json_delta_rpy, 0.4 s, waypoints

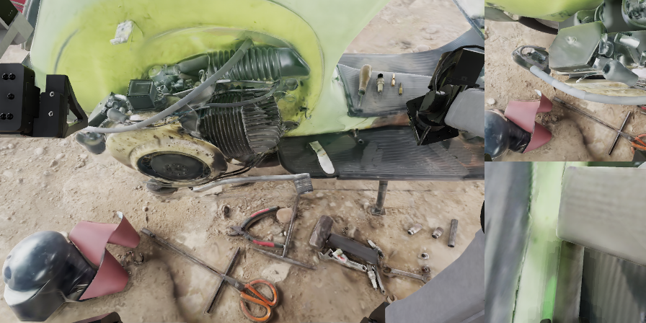R 442 -441 288, 44 -54 -72, -90 -24 -37, 18. L 268 257 506, 45 0 -89, 1 -100 0, 92. Camera 55 0 755, 52 0 -86, 0 -100 0

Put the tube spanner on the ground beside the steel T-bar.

{"right": {"position": {"x": -36.1, "y": 37.9, "z": 34.9}, "rotation": {"roll": 1.1, "pitch": -4.4, "yaw": 1.2}, "grip": 0.02}, "left": {"position": {"x": -0.1, "y": -0.1, "z": 0.2}}}
